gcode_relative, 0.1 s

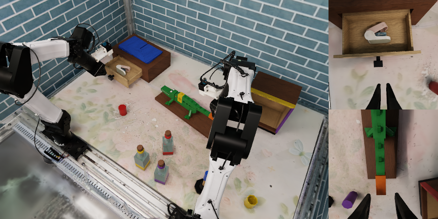R 390 -164 122, 2 17 -99, 99 -16 0, 39. L 312 365 116, 50 -6 -87, -15 -99 -1, 10. Camera -164 -296 817, 51 35 -78, 57 -82 0

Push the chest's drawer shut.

T1 G91 G1 X0.0 Y0.0 Z0.0 A0.0 B0.0 C0.0 S39.6
T2 G91 G1 X-1.2 Y1.4 Z-13.7 A-0.4 B-0.8 C0.1 S7.6
